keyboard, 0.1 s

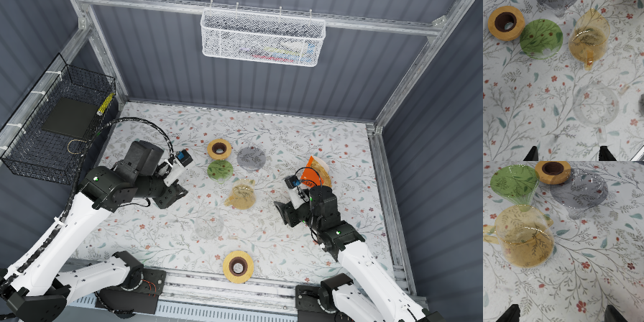R 159 800 368, -45 58 68, 83 0 56, 62. L -154 695 353, 44 81 39, 65 2 -76, 43. Camera 956, 2 84 54, 100 -3 0

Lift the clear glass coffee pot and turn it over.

L> x1
